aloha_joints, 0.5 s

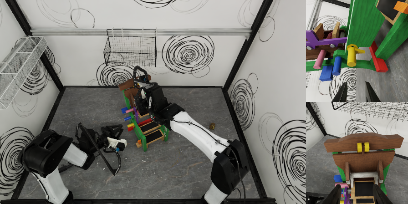R joints 38 96 84 -16 9 8, 414 -8 288, 78 42 -46, 45 -89 -6, 48. L joints -20 105 22 72 24 83, 353 107 105, 71 -69 -16, -26 -4 -97, 29. Camera -125 -53 897, 64 -1 -77, -1 -100 1
[-0.348, 1.832, 0.378, 1.259, 0.421, 1.447, 0.31, 0.659, 1.667, 1.464, -0.285, 0.154, 0.142, 0.51]

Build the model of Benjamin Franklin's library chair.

[-0.215, 1.530, 0.337, 0.925, 0.629, 0.861, 0.32, 0.618, 1.742, 1.483, -0.064, 0.132, 0.042, 0.52]
